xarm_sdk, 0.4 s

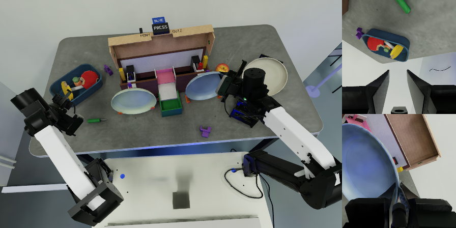R 337 -191 226, 86 34 -38, 50 -39 77, 5. L 222 428 223, 66 27 -71, -66 66 -36, 30. Camera -150 31 819, 47 -1 -88, -5 -100 -1
right.set_servo_cartesian([337.0, -190.5, 226.0, 116.5, -30.4, 97.3])
right.set_gripper_position(43)
left.set_servo_cartesian([221.5, 428.4, 222.9, -153.2, 37.8, -118.2])
left.set_gripper_position(287)

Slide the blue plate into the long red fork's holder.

right.set_servo_cartesian([339.7, -189.6, 213.9, 117.0, -30.7, 98.0])
right.set_gripper_position(0)
left.set_servo_cartesian([221.6, 428.4, 223.0, -153.2, 37.7, -118.1])
left.set_gripper_position(286)
